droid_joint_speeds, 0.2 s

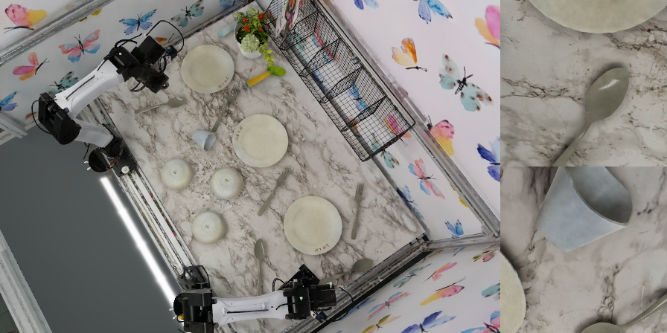R joints -30 93 80 -73 -7 51, 274 -428 158, 14 9 -99, -97 -19 -16, 93. L joints 11 76 69 -65 -1 -1, 270 367 180, 28 9 -96, 22 -98 -3, 42. Camera 197 -303 1445, 13 20 -97, 84 -54 0

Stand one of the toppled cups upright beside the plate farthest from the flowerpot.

[-0.08, 0.10, 0.04, 0.01, -0.06, 0.30, 0.00, 0.05, -0.04, 0.02, -0.11, 0.01, 0.03, 0.53]
